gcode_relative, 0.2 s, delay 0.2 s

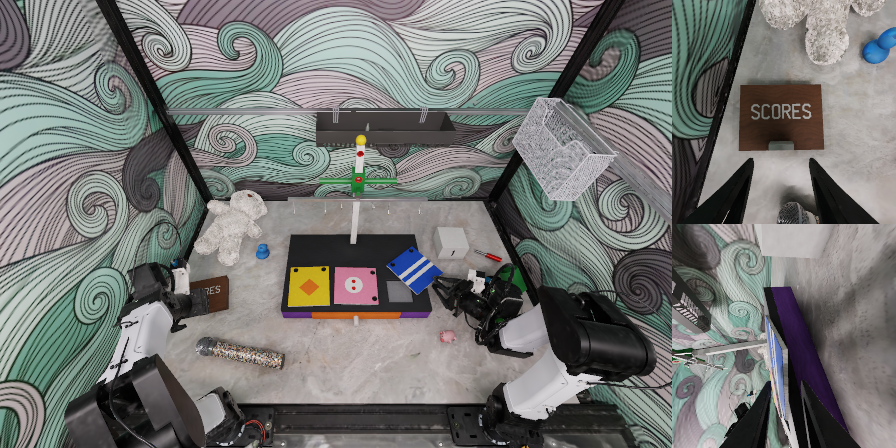R 336 -239 66, 75 60 -28, -23 -15 -96, 34. L 268 443 86, 49 11 -86, 22 -98 1, 57. Camera -55 59 792, 65 0 -76, 0 -100 0

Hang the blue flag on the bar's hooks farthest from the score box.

T1 G91 G1 X3.8 Y2.4 Z-0.6
T2 G91 G1 X0.0 Y0.0 Z0.0 A0.0 B0.0 C0.0 S57.5
